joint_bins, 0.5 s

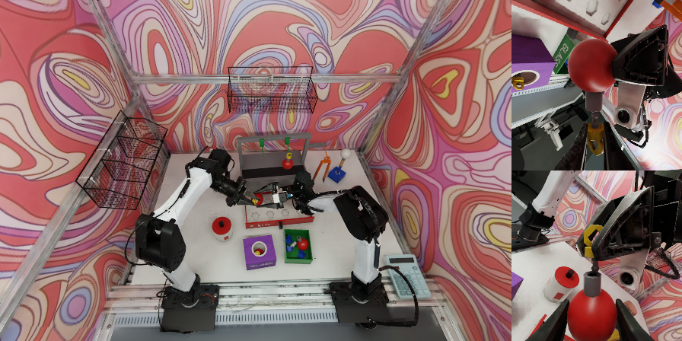R joints 30 115 58 61 -73 -33, 296 56 195, -23 97 1, 78 18 61, 50. L joints -20 94 86 -71 56 -59, 256 68 248, -18 -82 -54, 62 -52 58, 18. Camera -140 69 891, 64 -1 -77, -2 -100 -1

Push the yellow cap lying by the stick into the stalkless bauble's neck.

128 128 128 128 128 128 127 128 130 130 128 128 127 40
